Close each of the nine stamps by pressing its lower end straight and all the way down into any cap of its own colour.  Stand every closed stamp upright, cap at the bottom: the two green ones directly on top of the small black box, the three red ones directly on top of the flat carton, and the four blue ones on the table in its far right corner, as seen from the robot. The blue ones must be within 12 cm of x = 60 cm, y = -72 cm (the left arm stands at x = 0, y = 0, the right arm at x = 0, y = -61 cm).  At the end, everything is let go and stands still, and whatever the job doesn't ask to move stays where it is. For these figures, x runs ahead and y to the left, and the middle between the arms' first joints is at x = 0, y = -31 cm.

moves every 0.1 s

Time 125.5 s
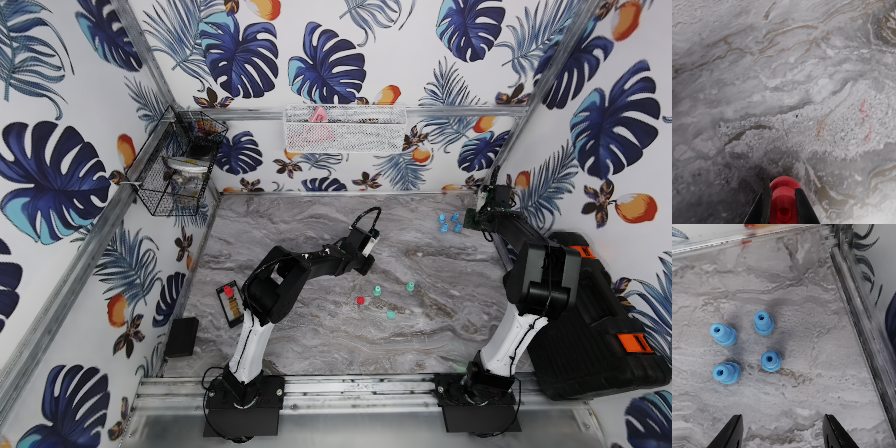C551 R621695404521578559596494473047 L533713381535579551579504439016

L500495501500500499490
L506478507504500496490
L507464506504500496490
L506449506504500496490
L506450506504500496490
L507451507505500495490
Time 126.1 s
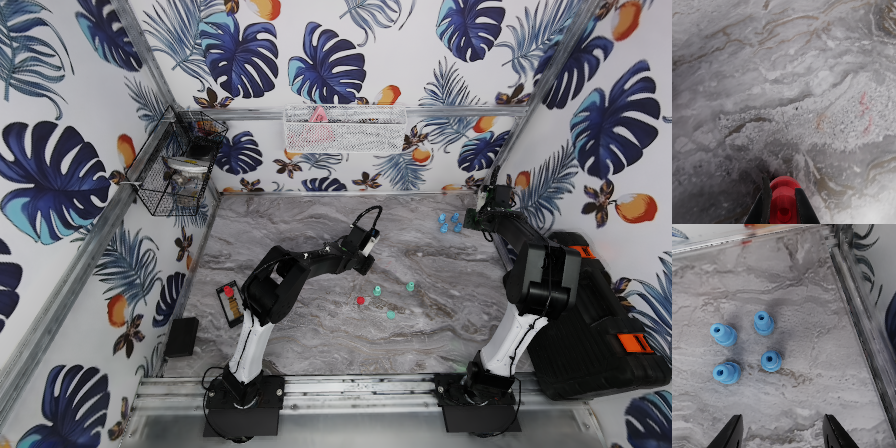C551 R621695404521578559596494473047 L532713380533582548579504439016

L509452509507500493490
L511451511509500492490
L512451512509500492490
L512451512509500492490
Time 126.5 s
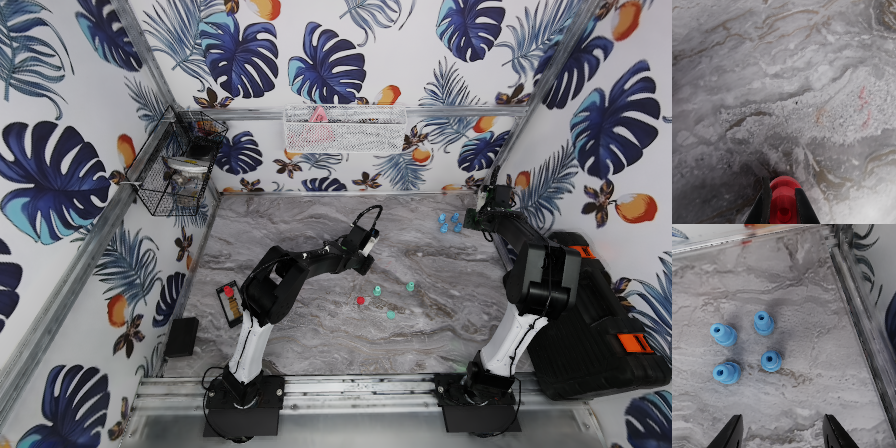C551 R621695404521578559596494473047 L531711380532582547579504439016

L512454513509500492490
L509465510508500493490
L499482502504498496490
L490498495501497499490
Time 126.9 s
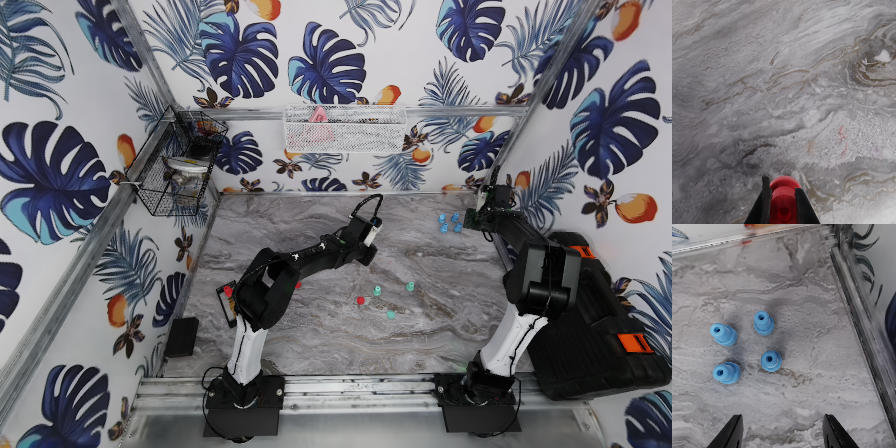C551 R621695404521578559596494473047 L534698383538575554580503439016

L471506483499492500490
L455509473498487501490
L438506465499481501490
L428500465500477500490
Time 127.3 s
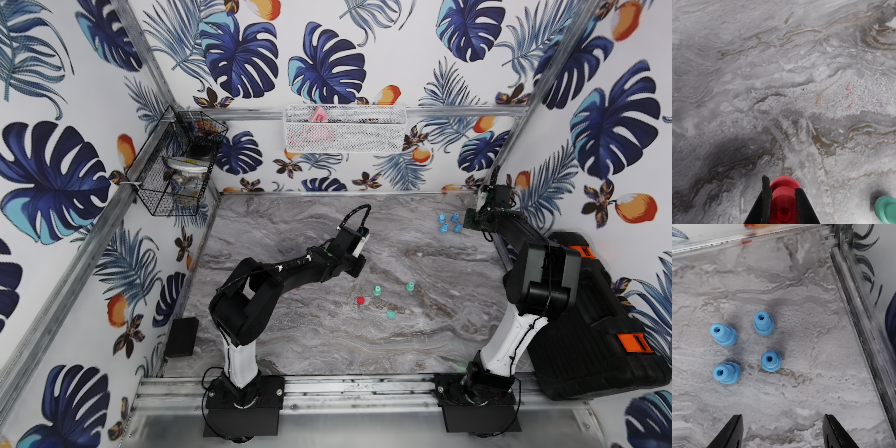C551 R621695404521578559596494473047 L521699372532577555585502447016

L421499464501474500490
L418501465501472501490
L416504466500471501490
L414508465498471502490
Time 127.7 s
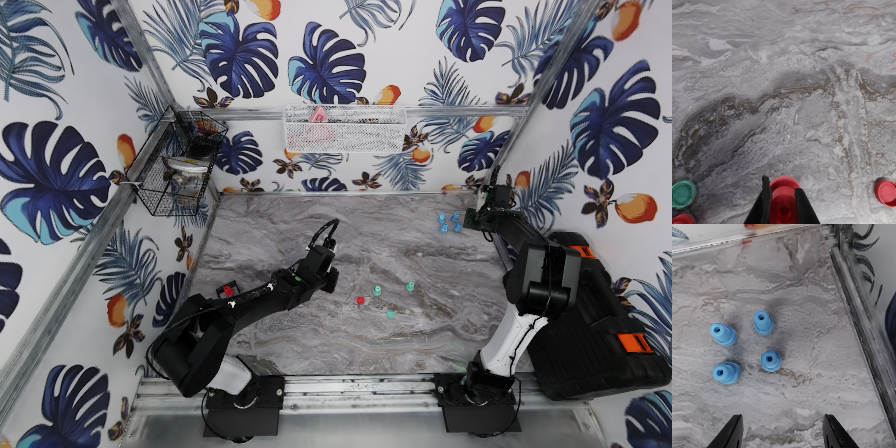C551 R621695404521578559596494473047 L497695360520575563595500469016

L408511469497471503490
L404514471495472504490
L402516475494473505490
L403518477493474505490
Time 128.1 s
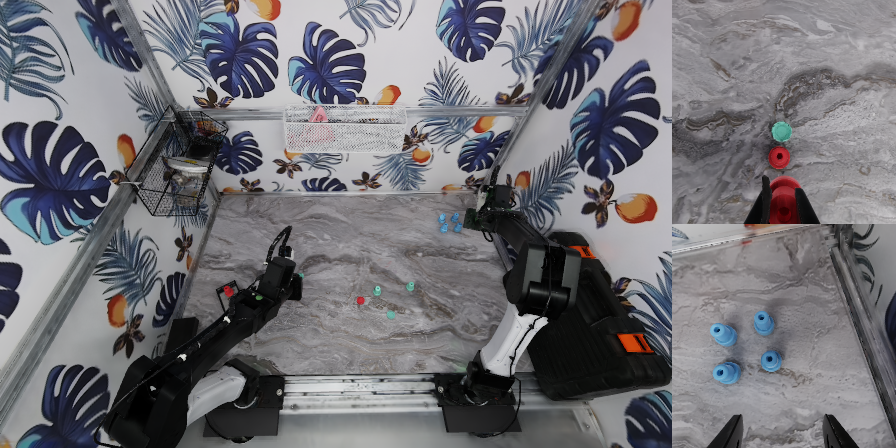C551 R621695404521578559596494473047 L467692355502573568600498499016

L406519477491476505490
L410520477490480505490
L418523477489483504490
L427526477489486502490
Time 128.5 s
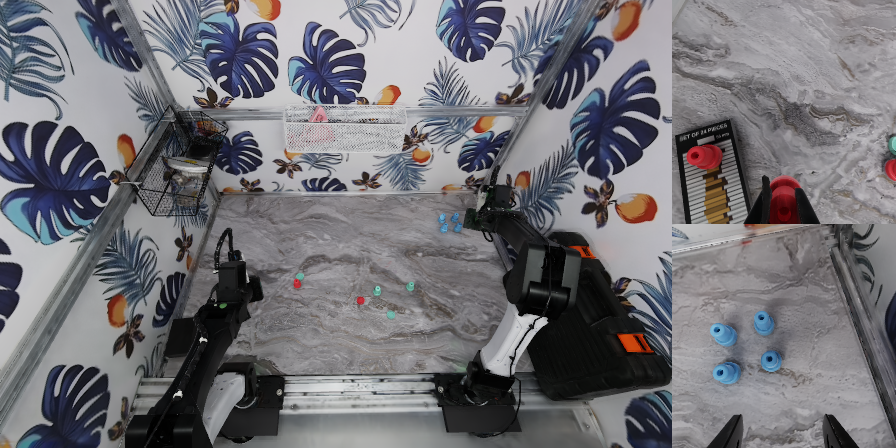C551 R621695404521578559596494473047 L434692352479574564595501531016

L447536481490492501490
L462543485491496500490
L483545491493501499490
L495538497496503499490
